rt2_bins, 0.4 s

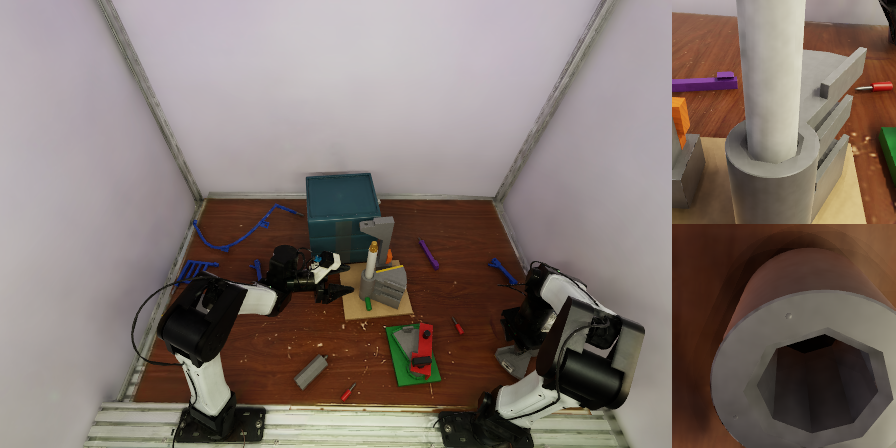R 189 -432 35, -18 -6 -98, -96 -21 18, 32. L 326 13 122, 17 -97 -18, -99 -17 1, 63. Camera -110 35 874, 64 1 -77, 2 -100 0

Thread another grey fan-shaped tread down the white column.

0 128 128 128 128 128 128 173 128 128 128 128 128 128 90
